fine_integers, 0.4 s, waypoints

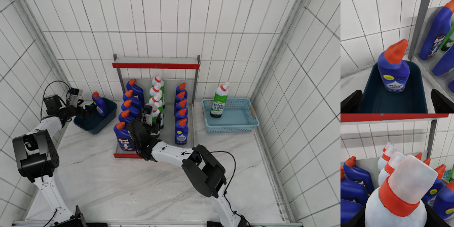R 455 31 227, 97 -24 -7, -25 -97 -7, 64. L 564 389 172, 82 -43 -38, -46 -89 3, 91. Camera -116 -57 900, 65 1 -76, 1 -100 0
45520,3095,22664,21859,-3435,20544,6368,56425,38916,17193,23292,-5372,15548,9148

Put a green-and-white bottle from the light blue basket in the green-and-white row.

45468,2418,20439,21526,-3275,19735,2347,57014,39278,16357,23016,-5472,15633,9192
